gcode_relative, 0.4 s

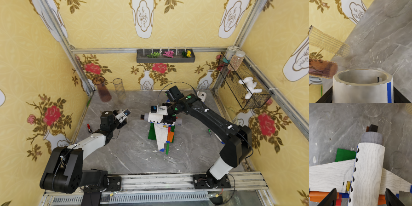R 311 -39 218, 22 47 -86, 97 -2 24, 69. L 382 234 139, 86 -19 -47, -48 -61 -63, 68. Camera -109 17 849, 64 -1 -77, -2 -100 0

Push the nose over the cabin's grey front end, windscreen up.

T1 G91 G1 X-0.3 Y0.1 Z0.4 A0.2 B-0.1 C0.1 S70.3
T2 G91 G1 X-5.8 Y-21.0 Z-5.5 A8.5 B-1.8 C-13.6 S53.6
